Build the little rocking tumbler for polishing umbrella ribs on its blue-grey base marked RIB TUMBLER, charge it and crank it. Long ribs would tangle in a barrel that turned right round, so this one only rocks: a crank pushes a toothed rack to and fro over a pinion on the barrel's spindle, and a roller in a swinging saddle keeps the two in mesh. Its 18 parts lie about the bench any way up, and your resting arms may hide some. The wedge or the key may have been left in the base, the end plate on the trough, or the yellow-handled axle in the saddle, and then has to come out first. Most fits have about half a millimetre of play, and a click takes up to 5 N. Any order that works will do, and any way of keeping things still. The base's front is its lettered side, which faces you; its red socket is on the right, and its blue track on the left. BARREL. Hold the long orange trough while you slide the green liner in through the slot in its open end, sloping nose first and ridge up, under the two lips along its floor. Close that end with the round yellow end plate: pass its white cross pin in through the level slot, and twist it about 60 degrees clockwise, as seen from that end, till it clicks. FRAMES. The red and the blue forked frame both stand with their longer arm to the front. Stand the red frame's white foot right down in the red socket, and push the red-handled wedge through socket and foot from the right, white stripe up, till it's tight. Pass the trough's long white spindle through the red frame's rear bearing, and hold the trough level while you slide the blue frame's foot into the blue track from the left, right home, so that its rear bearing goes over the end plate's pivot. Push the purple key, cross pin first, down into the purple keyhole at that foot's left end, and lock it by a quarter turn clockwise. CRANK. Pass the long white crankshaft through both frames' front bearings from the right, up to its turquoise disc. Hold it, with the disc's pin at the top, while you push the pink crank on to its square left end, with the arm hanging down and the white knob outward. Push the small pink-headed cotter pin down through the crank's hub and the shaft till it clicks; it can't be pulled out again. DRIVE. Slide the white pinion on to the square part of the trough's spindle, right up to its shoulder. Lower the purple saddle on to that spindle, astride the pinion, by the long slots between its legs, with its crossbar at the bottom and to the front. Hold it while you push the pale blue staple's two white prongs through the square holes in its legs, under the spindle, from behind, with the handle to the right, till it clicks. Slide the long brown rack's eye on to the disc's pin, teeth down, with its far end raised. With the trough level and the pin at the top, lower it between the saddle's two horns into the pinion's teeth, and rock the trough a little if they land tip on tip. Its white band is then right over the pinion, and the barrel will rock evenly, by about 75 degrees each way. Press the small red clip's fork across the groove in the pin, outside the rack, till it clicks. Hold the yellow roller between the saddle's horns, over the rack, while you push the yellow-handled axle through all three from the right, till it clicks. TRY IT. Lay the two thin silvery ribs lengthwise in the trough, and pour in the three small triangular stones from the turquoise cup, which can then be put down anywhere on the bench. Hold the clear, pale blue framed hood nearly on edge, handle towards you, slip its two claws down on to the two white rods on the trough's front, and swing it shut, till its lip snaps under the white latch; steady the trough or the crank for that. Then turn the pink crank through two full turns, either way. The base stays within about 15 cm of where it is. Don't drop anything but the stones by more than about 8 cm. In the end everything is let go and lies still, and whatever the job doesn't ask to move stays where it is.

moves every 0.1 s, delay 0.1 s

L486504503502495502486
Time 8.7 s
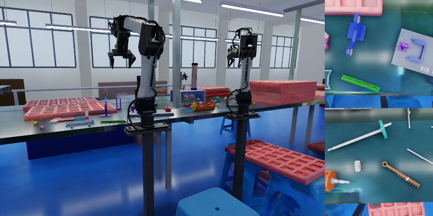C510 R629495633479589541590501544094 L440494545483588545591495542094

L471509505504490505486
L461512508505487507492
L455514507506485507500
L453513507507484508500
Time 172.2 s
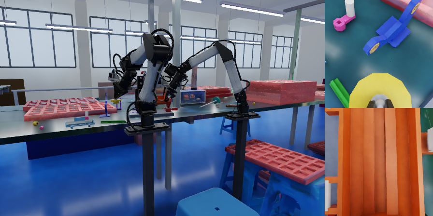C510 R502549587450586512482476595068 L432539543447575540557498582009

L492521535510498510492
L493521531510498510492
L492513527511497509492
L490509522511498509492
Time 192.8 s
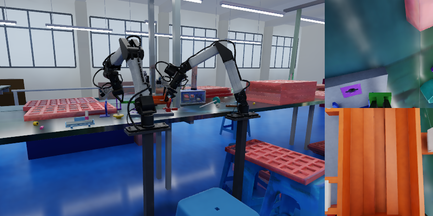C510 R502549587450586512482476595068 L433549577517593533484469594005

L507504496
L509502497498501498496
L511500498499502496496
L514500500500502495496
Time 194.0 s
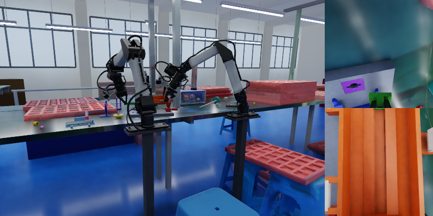C510 R502549587450586512482476595068 L439551577520593531485472595005

L503498499
L503498499
L503498499
L503498499
L503498499
L502498499
L502498499
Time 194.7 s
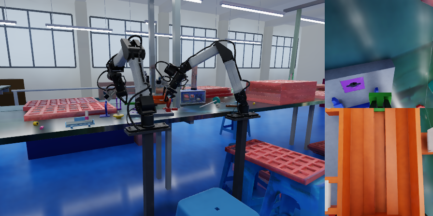C510 R501549587449585512482475595068 L440551577521593531484472595005

L501498499
L501498499
L501498499
L502498500
L502498500
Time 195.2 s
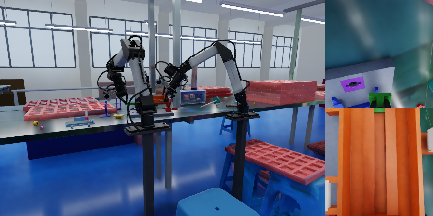C510 R501549586449585512482476595068 L440551577521592531485471595005

L501498500
L501498499
L501498500
L502498500
L502498500
L501498500
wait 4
L503500501500500499496
L505501503501500497496
L506501503501500497496
L507502503
L509502503
L511502504
L514502504
L516502505
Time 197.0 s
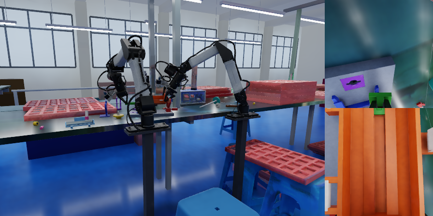C510 R501549586449585512481476595068 L441551577523592532485471595005

L517502505
L516503505
L514504505
L514504506
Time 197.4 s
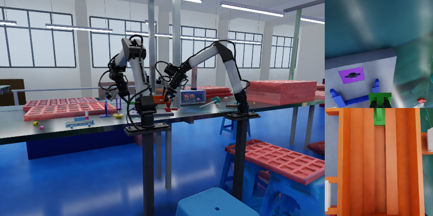C510 R501549586449585512481476595068 L444550577525592532485471595005

L514505506
L512505506
R502501501 L511505506
L511505505
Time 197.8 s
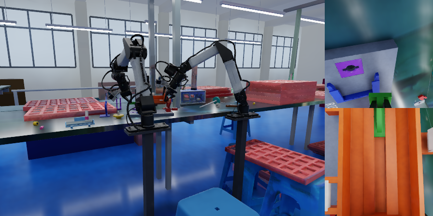C510 R501549586449585512481476595068 L448550578526591532485472595005

L510505506
L511505506
L510505506
L510505506
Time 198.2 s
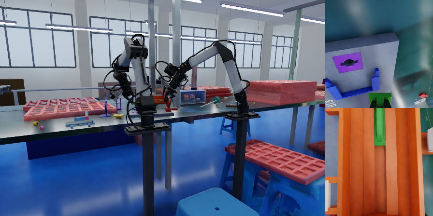C510 R501549586449585512481476595068 L451550578526591532485472595005

L509505506500499503496
L510505506500499503496
L509505506500499503496
L509505505501498503496
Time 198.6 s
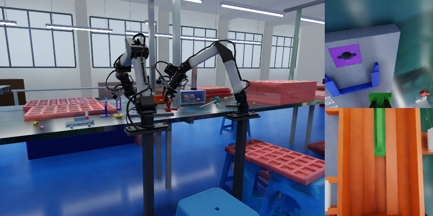C510 R501549586449585512481476595068 L454550579527591531485472595005

L508506505501498503496
L507505505501498503496
L508506506500499503496
L508506506500499503496
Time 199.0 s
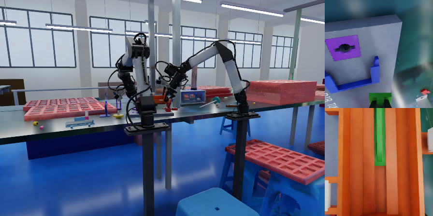C510 R501549586449585512481476595068 L456550579527591532484472595005

L508506506500499503496
L508506506500499503496
L508506506501498503496
L507506506501499504496
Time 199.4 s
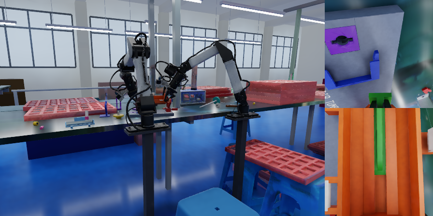C510 R501549586449585512481476595068 L459550579527591531485472595005

L507505505501499504496
L507505505501499504496
L507505505501499504496
L505506505500499504496
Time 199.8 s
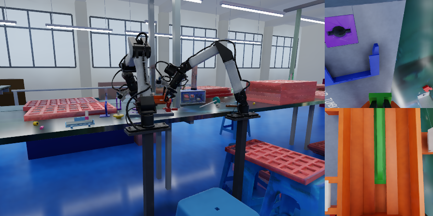C510 R501549586449585512481476595068 L462550580527591532484472595005

L503506504500499504496
L500506504500499504496
L498506503500499505496
L497506503500499505496
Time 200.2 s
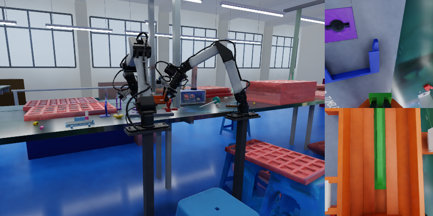C510 R501549586449585512481476595068 L463550580527591531485472595005

L497506503500499505496
L497506503500499505496
L497506503500499505496
L497506503500499505496
L497506503500499505496
L495505503500499504496
L495505502500499504496
L494505501500499504496
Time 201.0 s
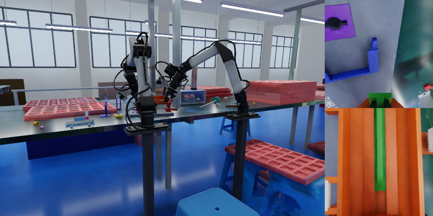C510 R502549587450586512481476595068 L463550580527591532485471595005

L495504501500499503496
L496504501499499503496
L496504501
L496504500
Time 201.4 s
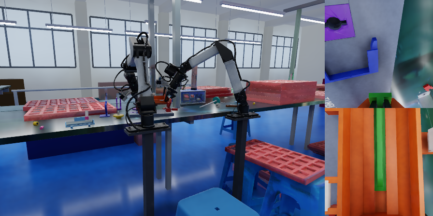C510 R502549587450586512481475595068 L463550581526591532485471594005

R499499499 L496504500
R499499499 L496504500
R499499499 L496504500
R499499499 L496504499
R499499499 L496503499
R499499499 L496503499
R498499499 L496503499
R499499499 L496503500
R499499499 L497503499
R499499499 L497503500
R499499499 L497503499
R499499499 L497503500
R499499499 L500501500500500500496
L503499501
R499499499 L503499501
R499499499 L503499501
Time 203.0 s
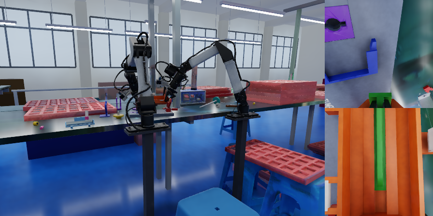C510 R502549587450586512481475595068 L463551581525591532485471594005

L502499501
L502499501500501499514
L503499501500501499514
L504499501501501498511
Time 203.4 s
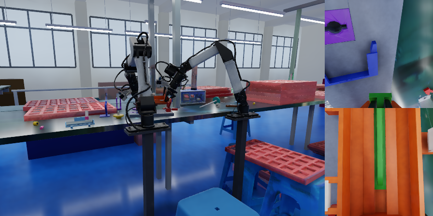C510 R502549587450586513481475595068 L462551580521593531485472595017

L508497502502502495500
L510496503502502494500
L510497502502502494500
L509497502502501494500
L509497502502501495500
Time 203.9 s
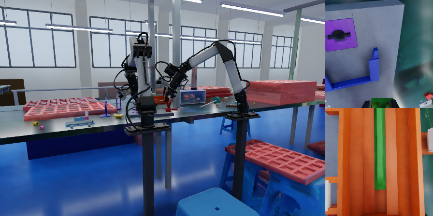C510 R502549587450586513481475595068 L462551580521593531485472595017

L507497502501501496500
L504498501
L502499501
hold
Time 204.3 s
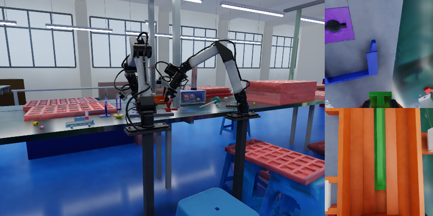C510 R502549587450586513481475595068 L463551581524592532485471595017

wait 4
L499498501
L499498501
L495489495500501501500
L492479489499501501500
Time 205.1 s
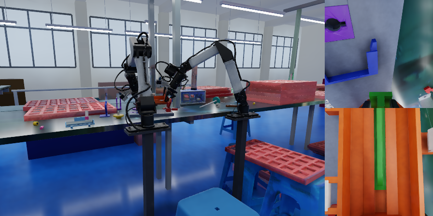C510 R502549587450586513481475595068 L463551581525591532485471595017

L486472484501504507500
L482469479503506512500
L480474475505509519508
L480480474506510524508
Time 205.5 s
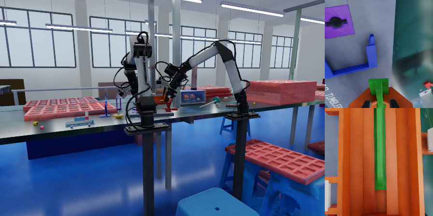C510 R502549587450586513481475595068 L461544579521592533492468594021

L482491470504511526505
L481500469502511527500
L480501473503512528500
L480498477505512529500
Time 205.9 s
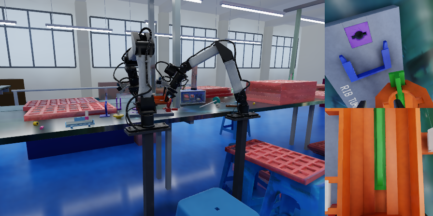C510 R502549587450586512481475595068 L459543570507594533508466594025

L480496478505512530500
L479494479505512530500
L478494479505511531500
L476495478504510531500
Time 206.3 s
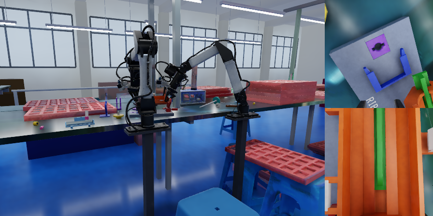C510 R502549587450586512481475595068 L456543563490593536527468591025

L476495478503509531500
L475494478503509531500
L475493478503508532500
L476493477502508532500
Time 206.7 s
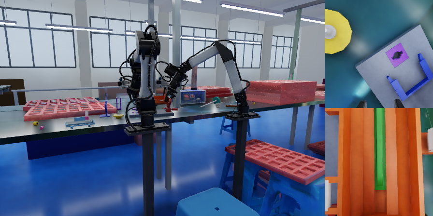C510 R502549587450586513481475595068 L453544555473589538543476587025

L476493477502507532500
L475493477502506532500
L476493479502504530500
L477492483503504529500
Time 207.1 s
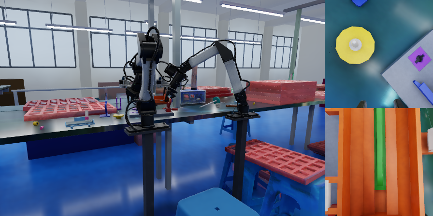C510 R502549587450586513481475595068 L450545547457581540555488583025

L478495492503502523500
L478498498504501517500
L480499503504499513500
L482498503504498510500
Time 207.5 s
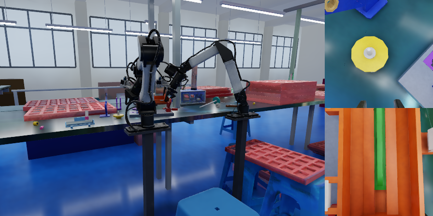C510 R502549587450586513481475595068 L448546545449574544561495579025

L483500500503497508500
L483502498502496507500
L484505496501496506500
L485506495501496506500
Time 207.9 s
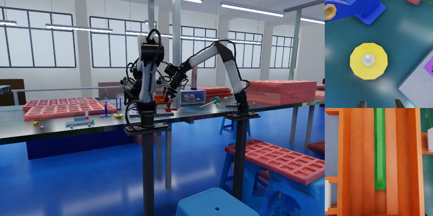C510 R502549587450586513481475595068 L446548546448573544561496579025

L486504495501496505500
L487502496501496505500
L489499497502497505500
L490498497502497505500
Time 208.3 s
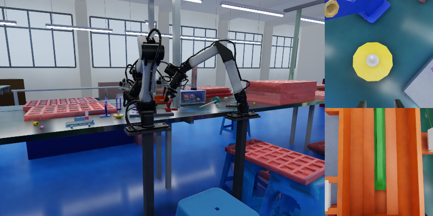C510 R502549587450586513481475595068 L445549546447574542560497580025

L490497497503497505500
L490498497502497505500
L491497497502497505500
L494496498502498504500
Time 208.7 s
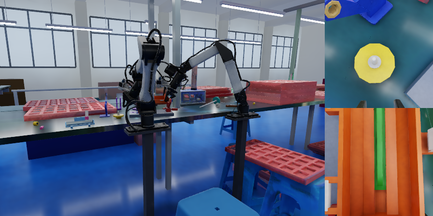C510 R502549587450586512481475595068 L444550545445573542559498581025

L495496499502498503500
L497496499
L499498499
hold
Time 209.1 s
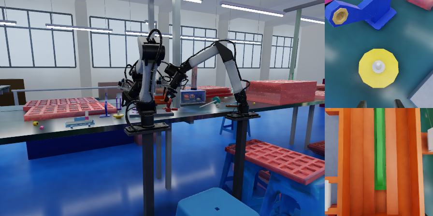C510 R502549587450586512481475595068 L442549545443570542558498582025

hold
hold
hold
L495504507501502500500
L490507514503503501500
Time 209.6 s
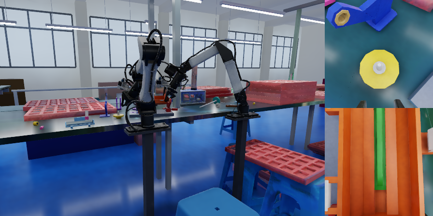C510 R502549587450586512481475595068 L442548545442570542558498582025

L485513517503503502500
L486518519502503501500
L488518519502504500500
L489515519503504499500
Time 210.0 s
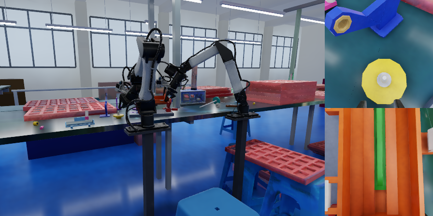C510 R502549587450586512481475595068 L436554547439568541556500583025

L492511516503504499500
L494510514502504499500
L496510512502504498500
L497511510501504498500
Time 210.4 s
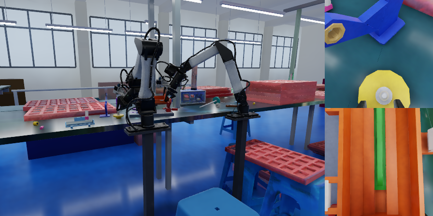C510 R502549587450586512481475595068 L433556550439567542556500583025

L499511509500503497500
L500511508500503497500
L500511507500503497500
L500510506500503497500
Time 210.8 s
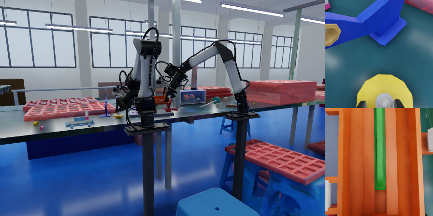C510 R502549587450586512481475595068 L432558550439567541556500583025

L500510505499503497500
L502509505499503497500
L503508505500503497500
L503507505500503497500
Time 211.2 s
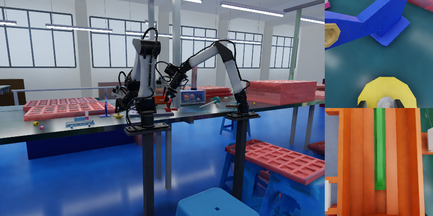C510 R502549587450586512481475595068 L431559550439568541556501583025

L503506505500503497500
L504507505500503497500
L504507504500503497500
L503506504500502497500
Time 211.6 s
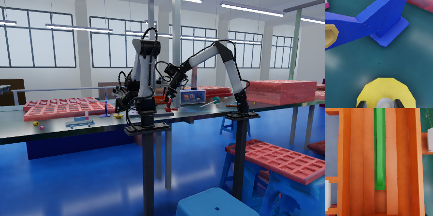C510 R502549587450586512481475595068 L431560551440568541557500582025

L502503503
L501501502
hold
hold
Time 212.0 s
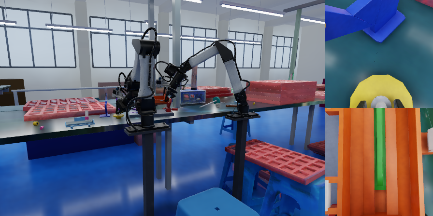C510 R502549587450586512481475595068 L432561551442569542558499581025

hold
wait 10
L499499501500500500474
L499499500500500500474
L500500500500500500491
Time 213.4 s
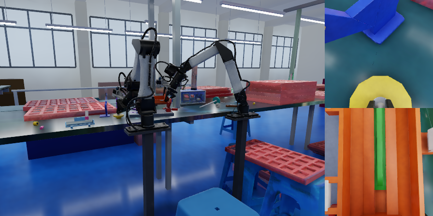C510 R502549587450586512481475595068 L432561552441569542558499582009

L500501500499500500492
L501501500500500500492
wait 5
L501496496498500499492
L503492493496500498492
L503482492495500498492
L504473492495500498492
L507458489497500499492
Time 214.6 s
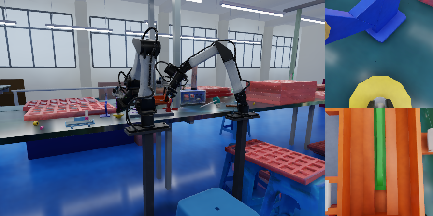C510 R502549587450586512481475595068 L432557551442571540558501582009

L511450483496500498492
L520448470497500497492
L528451461496500495492
L534461459498500487492
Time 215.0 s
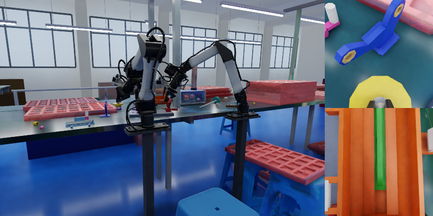C510 R502549587450586512481475595068 L434538547442569543558498582009

L535468463499499480492
L530476475502498474492
L527482484504497472492
L523486491505496471492
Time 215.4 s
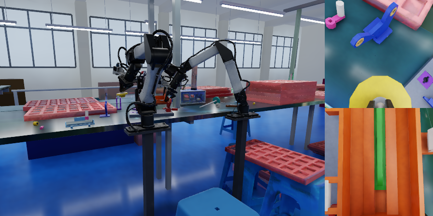C510 R502549587450586512481475595068 L440525541452575546555484582009

L523487498506497470492
L521488503506497469492
L521488505507497469492
L522488508506497469492
